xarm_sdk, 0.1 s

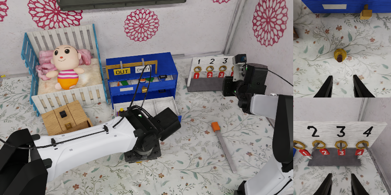R 437 -422 129, 87 -12 -47, -13 -99 1, 33. L 218 -40 89, 32 0 -95, -1 -100 0, 36. Camera -119 2 745, 65 -12 -76, -18 -98 0
right.set_servo_cartesian([436.7, -421.8, 128.8, 179.0, -62.0, -6.7])
right.set_gripper_position(308)
left.set_servo_cartesian([217.9, -40.3, 88.8, -179.8, -18.9, -0.8])
left.set_gripper_position(335)

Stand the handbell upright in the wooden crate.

right.set_servo_cartesian([436.8, -421.7, 128.8, 179.0, -62.1, -6.7])
right.set_gripper_position(315)
left.set_servo_cartesian([227.9, -33.8, 79.0, -178.9, -19.9, 0.0])
left.set_gripper_position(345)
